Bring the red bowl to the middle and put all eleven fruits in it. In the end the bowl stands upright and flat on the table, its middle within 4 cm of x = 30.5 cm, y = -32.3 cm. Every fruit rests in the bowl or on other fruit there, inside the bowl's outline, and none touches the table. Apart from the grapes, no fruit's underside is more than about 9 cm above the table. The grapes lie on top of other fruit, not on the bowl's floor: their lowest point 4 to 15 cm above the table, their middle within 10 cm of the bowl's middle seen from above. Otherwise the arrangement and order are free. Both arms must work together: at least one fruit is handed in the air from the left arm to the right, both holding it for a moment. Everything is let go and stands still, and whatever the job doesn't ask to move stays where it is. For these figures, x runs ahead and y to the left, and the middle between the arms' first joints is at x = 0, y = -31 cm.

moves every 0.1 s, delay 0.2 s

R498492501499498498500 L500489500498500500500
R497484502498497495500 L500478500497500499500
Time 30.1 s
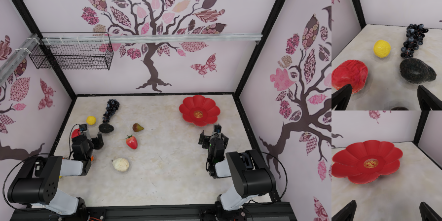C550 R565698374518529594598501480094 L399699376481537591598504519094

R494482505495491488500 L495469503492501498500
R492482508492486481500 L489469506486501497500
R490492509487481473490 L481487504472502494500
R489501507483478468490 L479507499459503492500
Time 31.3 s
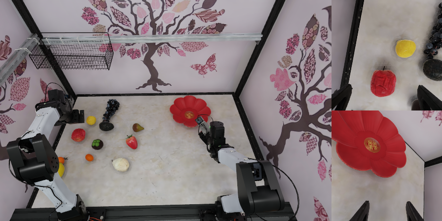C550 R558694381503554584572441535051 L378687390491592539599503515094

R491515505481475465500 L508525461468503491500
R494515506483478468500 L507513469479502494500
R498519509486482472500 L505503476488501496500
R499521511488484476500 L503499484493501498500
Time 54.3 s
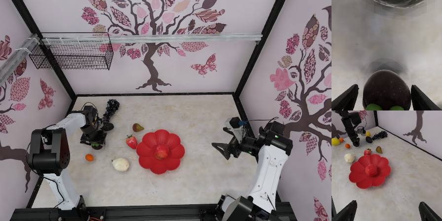C550 R554652341431544558565502576092 L408714366502600500600498492074

L501506497499500500491
L500503499499500500491
L500500499500500500491
L500499500500499500491
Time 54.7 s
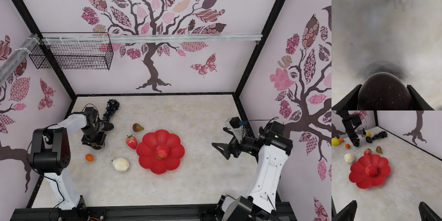C550 R554652341431544558565502576092 L408716365502600498600498492061

L500499500500499500495
L500499500500500500495
L500499500500500500495
L500499500500500500506
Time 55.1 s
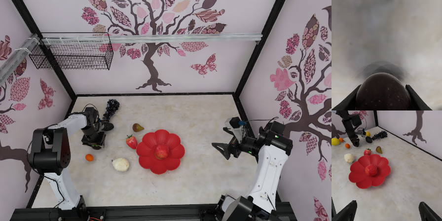C550 R554652341431544558565502576092 L408716365502600498600498492058

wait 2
L500488500
L500478500
L504458499
L508440500502501500500
L530441491502503500500
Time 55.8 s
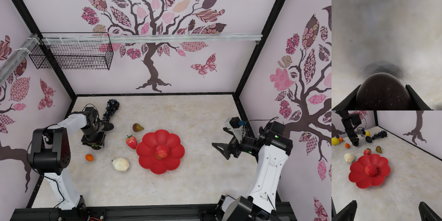C550 R554652341431544558565502576092 L408714365502600497600498493058

L550449481502504500500
L566469470499505500500
L570482469498504500500
L568490470499501500500
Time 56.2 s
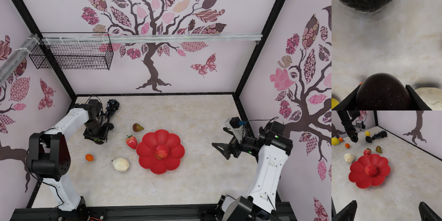C550 R554652341431544558565502576092 L419700364502600500599498487058

L567492472500499500500
L567491472501499499500
L568490474501499499500
L569489477501498499500
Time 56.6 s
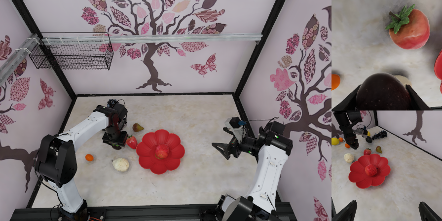C550 R554652341431544558565502576092 L444698354501600497597499477058

L571490480501498499500
L570495479500498500500
L568497477499499501500
L560504479499499501500
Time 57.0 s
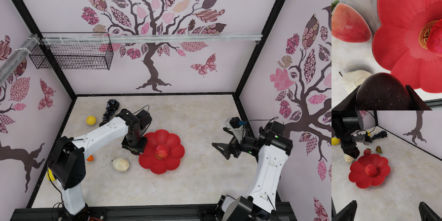C550 R554652341431544558565502576092 L469696346502600500596498472058

L553510481499499500500
L529522488498497501500
L512531495498497501500
L502530501499497500500
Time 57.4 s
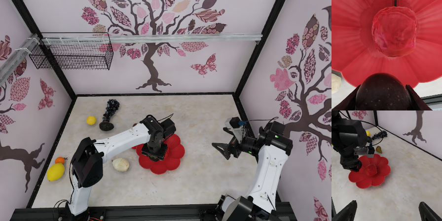C550 R554652341431544558565502576092 L490698338502600499595498468058

L499528504
L502518505
L503510506
L502504505
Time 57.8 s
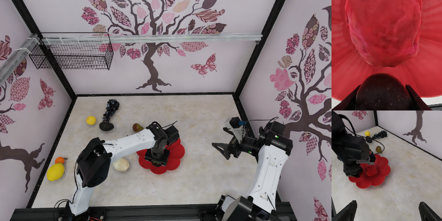C550 R554652341431544558565502576092 L492707336500600497595499469058

L500503504
L499503503
L498503502
L497503502
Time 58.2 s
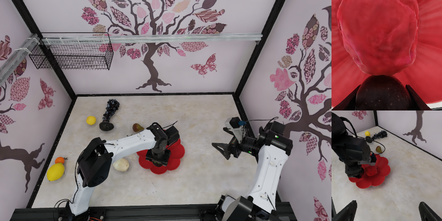C550 R554652341431544558565502576092 L493708337502600499595498469058

L497502501
hold
hold
hold
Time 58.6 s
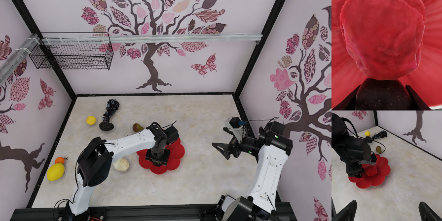C550 R554652341431544558565502576092 L492709337501600498595498470058

hold
L500500500500500500514
L500500500500500500512
L500500500500500500507
hold
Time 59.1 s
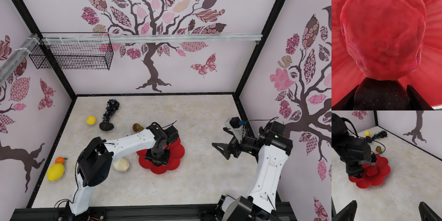C550 R554652341431544558565502576092 L492709337501600498595498470067

hold
hold
L500489500
L500478500501499500500
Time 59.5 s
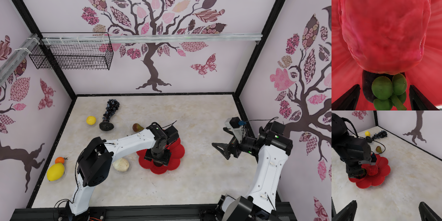C550 R554652341431544558565502576092 L492709337501600498595498470070

L497458500501497500500
L495440502501495499500
L469447504501488500500
L441460504500481500500
L418476503499476501500
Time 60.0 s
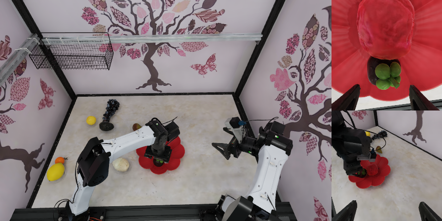C550 R554652341431544558565502576092 L493700338502600498596498473070

L415483504500475500500
L422488507502477499495
L428491508504478498495
L429493510505479498494
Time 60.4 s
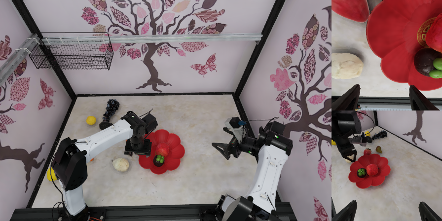C550 R554652341431544558565502576092 L466695340499600496600501499069

L428493511505479498500
L428493512505480498500
L427493512505481499500
L427494511505482499500
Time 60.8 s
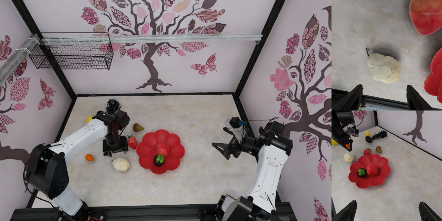C550 R554652341431544558565502576092 L440695343501600496596501527063

L427494510504483500500
L434496509504485500500
L441498509504487500500
L462507506504488501500
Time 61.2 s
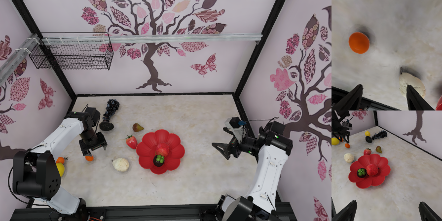C550 R554652341431544558565502576092 L414695347502600497585500553063

L478515505503487501500
L493513504502492501500
L497507505502495501500
L499499506503498501500
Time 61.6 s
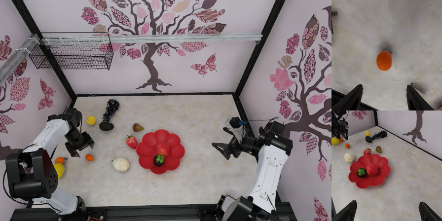C550 R554652341431544558565502576092 L401698347503600499575499566063

L499497504
L499498502
L500497502
L500498501
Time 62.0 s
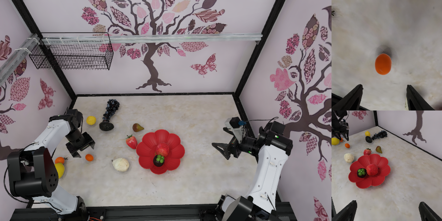C550 R554652341431544558565502576092 L401700348503600500573498568063

L500498501
L500498501
L500498500
L500498500
L499498500
L499498500
L499498500
L500498500
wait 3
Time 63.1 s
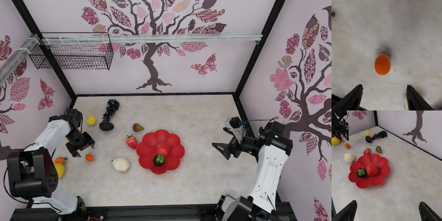C550 R554652341431544558565502576092 L401699349503600501573498568063

hold
L498508499499499500495
L496517498499499500495
L496528497
L496536498500498500500
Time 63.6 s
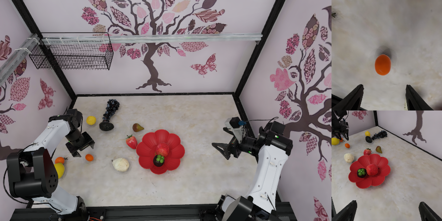C550 R554652341431544558565502576092 L401700349502600501573498568059

L496536502
L496534505
L496529508
L496526507
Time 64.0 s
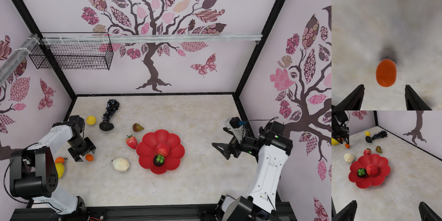C550 R554652341431544558565502576092 L401708346502600500573498569058

L497519505500499500495
L497513503500499500495
L497508502499499500491
L498507500499499500491
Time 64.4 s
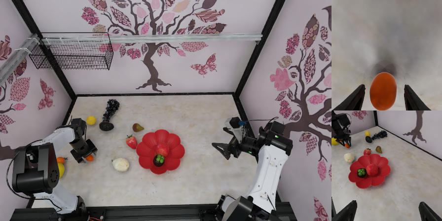C550 R554652341431544558565502576092 L400714348502600502572497569055

L498507499498499500491
L498507498498499500491
L498506498498499500491
L499504498498499500491
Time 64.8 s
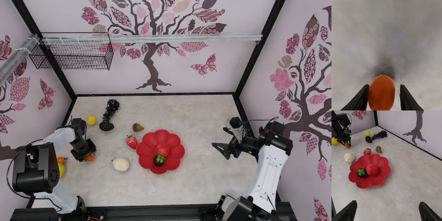C550 R554652341431544558565502576092 L400715348502600502572497569042

L500502499499500500491
L500501499500500500491
L500500500500500500491
L500500500500500500491
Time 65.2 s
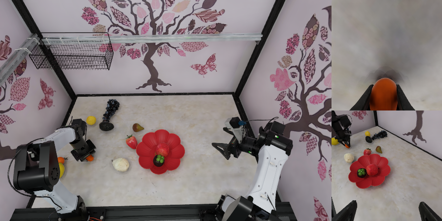C550 R554652341431544558565502576092 L400716348502600501572498569029

L500500499500500500495
L500500500500500500495
L500500500500500500495
L500499500500500500506
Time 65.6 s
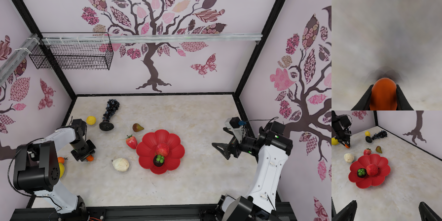C550 R554652341431544558565502576092 L400716348502600501572498569028

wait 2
L500488500
L500476500
L502454500
L503434503502499500500
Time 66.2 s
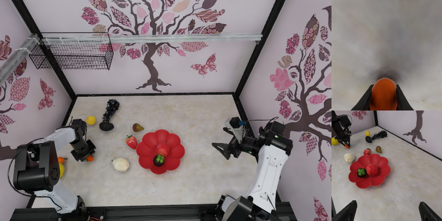C550 R554652341431544558565502576092 L400716347502600500572499569028

L522427502503498499500
L542432497501497498500
L566456491498496496500
L580476490497495495500
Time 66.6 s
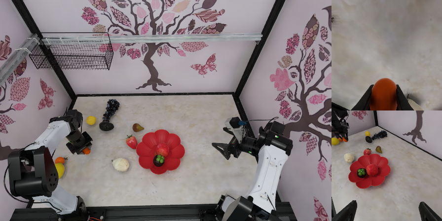C550 R554652341431544558565502576092 L400701351501600504571496571028

L584489492497492495500
L585492497499489495500
L585493502501488495500
L585496503501487494500
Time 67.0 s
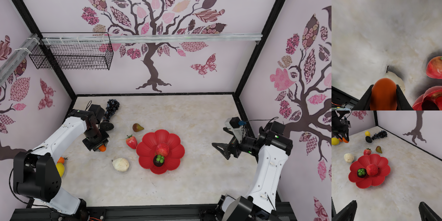C550 R554652341431544558565502576092 L426692349503600503572496570028

L585496504501488494500
L586495506502488494500
L587495506502488494500
L587496504502489494500
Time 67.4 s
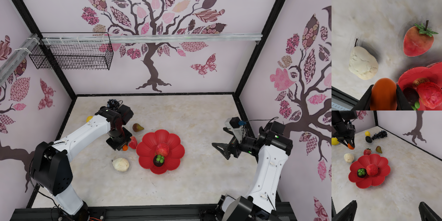C550 R554652341431544558565502576092 L453691350505600504567494574028

L586496503501489494500
L584497501500490495500
L581498499500490496500
L578499497499491497500
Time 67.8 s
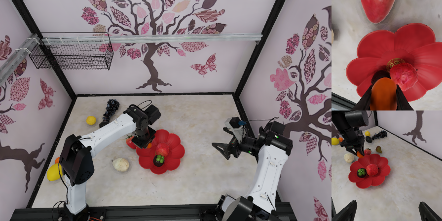C550 R554652341431544558565502576092 L482691353510599509561487578028

L559515494498492499500
L540531493498493501500
L514543491497495503500
L506545495499496502500
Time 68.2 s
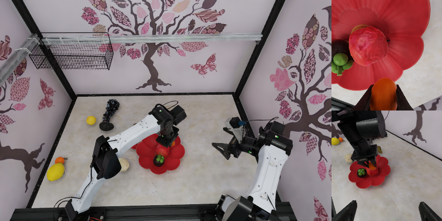C550 R554652341431544558565502576092 L508693354516598511555482581028

L504539499
L508527502502499497500
L511510504504500496500
L510503503503501496500
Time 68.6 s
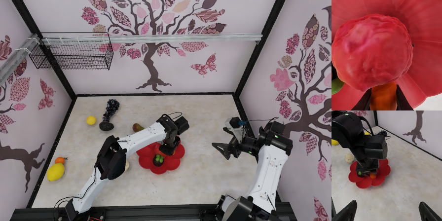C550 R554652341431544558565502576092 L507709351509599507553489584028

L508497501502501497500
L506497499
L504497498
L504498497
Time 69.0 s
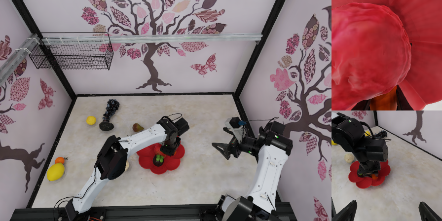C550 R554652341431544558565502576092 L509711353512599510552485584028

L503498498
L502498498
L501498499
L501498499
L501498499
L501498499
L501498499
L501498499
L501498499
L500498499
L501498499
L501498500
L501498499500500500514
L501498499500500500514
L501498500500500500509
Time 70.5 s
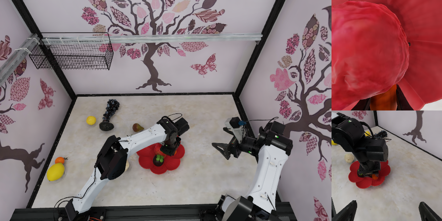C550 R554652341431544558565502576092 L509711353513599510552485584030

hold
hold
hold
L498489499
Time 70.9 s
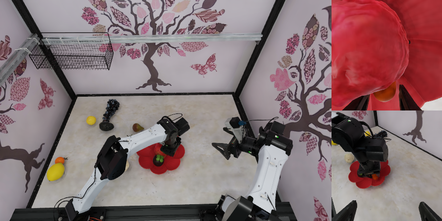C550 R554652341431544558565502576092 L510710353513599510552485584041

L496477498500501500500
L494456496500502500500
L490440494500503500500
L468437492500507501500
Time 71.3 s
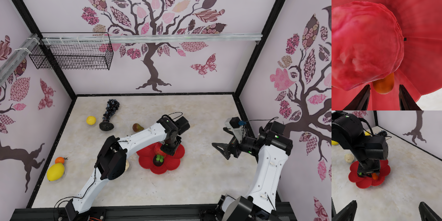C550 R554652341431544558565502576092 L510707353513599510552485584041

L445445489500510504500
L422468486498514506500
L412486493499515506500
L411500498499516505500
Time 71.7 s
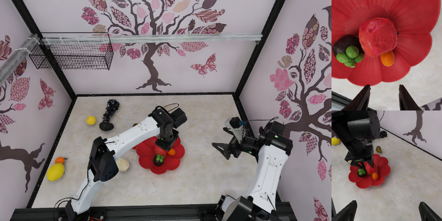C550 R554652341431544558565502576092 L502688350514598511557483580041

L418504501500518503500
L424503502502520501507
L424502501502521501507
L423501500502521501507
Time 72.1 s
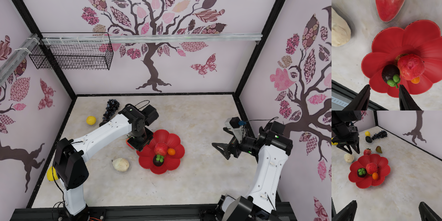C550 R554652341431544558565502576092 L471686347507600506566490574043

L422501500502522501500
L421503499502522502505
L421504497501523503500
L421504497501524503500
